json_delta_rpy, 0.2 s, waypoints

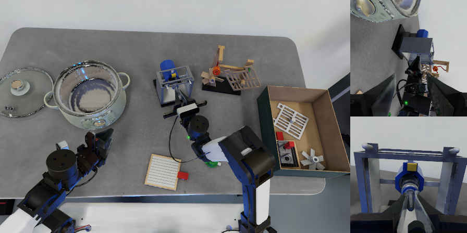R 465 -62 109, 94 34 1, 34 -94 0, 9. L 258 154 184, 81 -46 -37, 32 -18 93, 42. Camera 15 -4 852, 42 -6 -90, -1 -100 6

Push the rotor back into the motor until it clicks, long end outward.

{"right": {"position": {"x": 9.5, "y": 3.8, "z": -0.1}, "rotation": {"roll": 0.1, "pitch": -0.1, "yaw": 0.3}, "grip": 0.00}, "left": {"position": {"x": -0.1, "y": -0.2, "z": 0.0}, "rotation": {"roll": -0.6, "pitch": -0.2, "yaw": -0.5}, "grip": 0.50}}
